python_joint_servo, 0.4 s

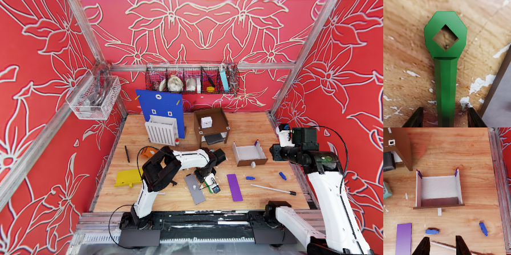R joints -2 50 66 -65 -2 -3, 228 -310 269, 65 0 -76, 1 -100 1, 29. L joints -57 117 79 -52 -3 93, 208 -1 18, 5 3 -100, -50 86 0, 46. Camera -153 63 862, 66 0 -75, -1 -100 -1
right.servo_j([-0.031, 0.874, 1.155, -1.139, -0.035, -0.048])
right.gripper.move(0.029)
left.servo_j([-1.000, 2.034, 1.375, -0.905, -0.054, 1.623])
left.gripper.move(0.046)

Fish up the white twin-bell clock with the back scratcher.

right.gripper.move(0.030)
left.servo_j([-0.999, 2.034, 1.372, -0.900, -0.052, 1.623])
left.gripper.move(0.042)
